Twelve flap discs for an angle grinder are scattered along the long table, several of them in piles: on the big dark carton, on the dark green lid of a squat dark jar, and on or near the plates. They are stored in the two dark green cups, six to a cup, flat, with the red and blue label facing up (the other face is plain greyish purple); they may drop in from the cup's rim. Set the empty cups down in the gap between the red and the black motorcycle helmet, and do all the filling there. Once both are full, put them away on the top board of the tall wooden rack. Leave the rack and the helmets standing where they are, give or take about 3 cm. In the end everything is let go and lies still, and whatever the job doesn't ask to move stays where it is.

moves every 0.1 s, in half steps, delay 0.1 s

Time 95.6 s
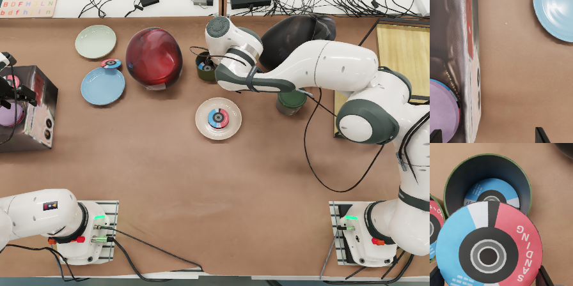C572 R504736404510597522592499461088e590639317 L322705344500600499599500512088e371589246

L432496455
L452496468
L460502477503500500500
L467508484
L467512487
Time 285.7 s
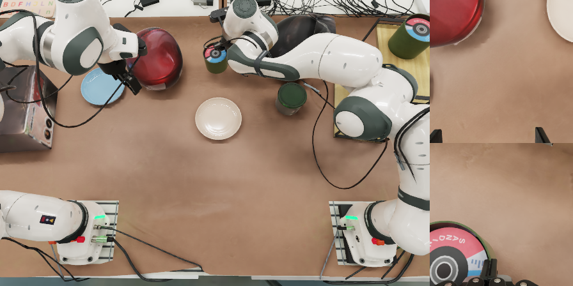C572 R509724428489593535593498536003e596635318 L421689357500600500578500438088e380589249

R595382432501496508497
R609372428501496508497
R586390438504496508497
R594386434505496506497
R598384429505496506497
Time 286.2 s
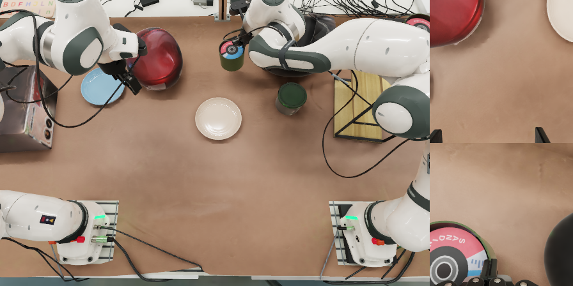C572 R524712422488594533593500536003e606619312 L421689357500600500578500438088e380589249

R609380425505494506497
R586396438508496506497
R595392437508496506497
R598390432508496506497
R612382427508496506497
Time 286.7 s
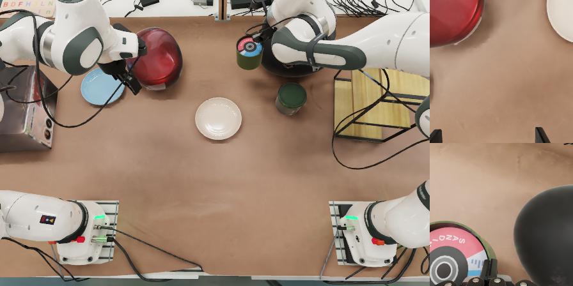C572 R542699414486594531593502536003e617604300 L421689357500600500578500438088e380589249

R589400440509498505497
R596396438510498503497
R601396432510498503497
R615388427509498502497
R593406438509498502497
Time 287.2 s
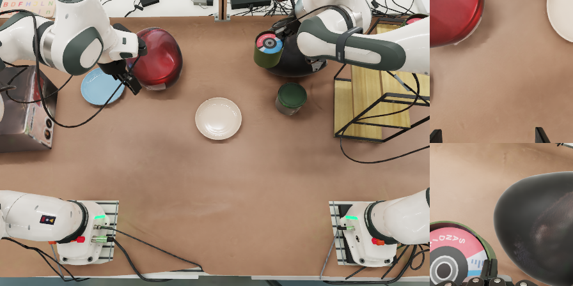C572 R559686408483594531593504537003e625596286 L421689357500600500578500438088e380589249

R603402436508500499497
R608398432509500502497
R621392429507500501497
R597408441510500500497
R603406438510502500497
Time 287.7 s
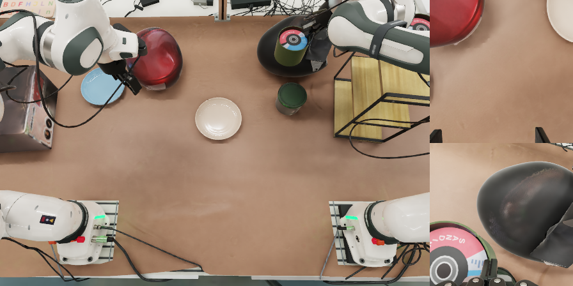C572 R576673401483594531593505537003e631591272 L421689357500600500578500438088e380589249

R604404434509502502497
R618398429507502501497
R595414442509500502497
R598410439509502502497
R600408436509502502497
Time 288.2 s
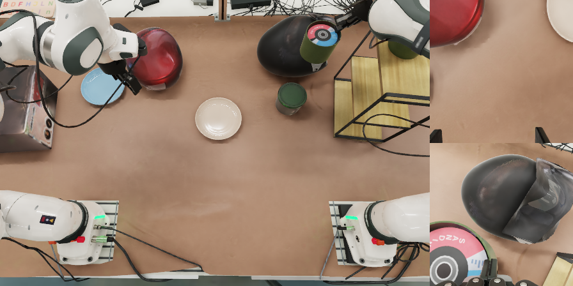C572 R593661394483594530593505537003e636590258 L421689357500600500578500438088e380589249

R614402431509502502497
R625392430509502502497
R594414441510500503497
R589412440510500503497
R592410440509500502497
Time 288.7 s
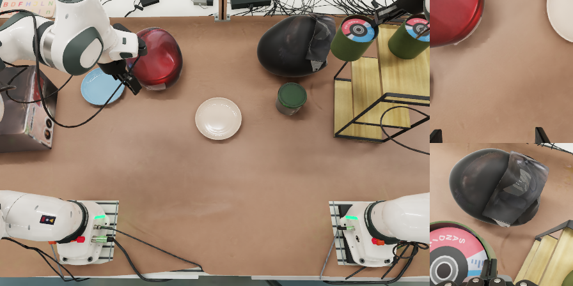C572 R612648387482594530593506537003e640591248 L421689357500600500578500438088e380589249

R606404435509502502497
R608402439509502502497
R601406444510502500497
R588416449510502500497
R581430451508502499497
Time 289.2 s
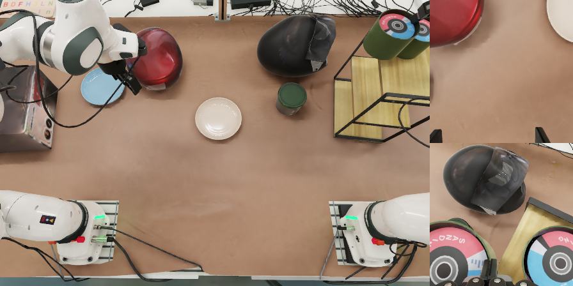C572 R630636379480593531593508537003e642592241 L421689357500600500578500438088e380589249

R584438451508502499497
R585444452508502499497
R592456450508504499497
R594466447508504496497
R592474447508504496497
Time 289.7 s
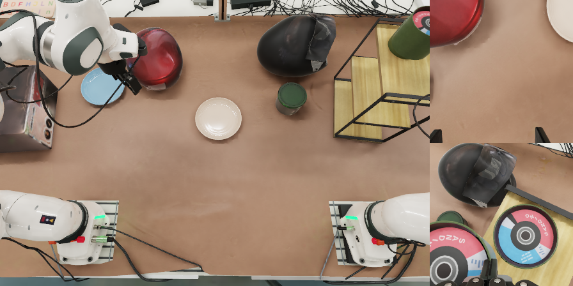C572 R644631375479593531593509536003e644593238 L421689357500600500578500438088e380589249

R586496448508502496497
R580514448508502496497
R572528450506502495497
R556540454508502493497
R538538461508504493497
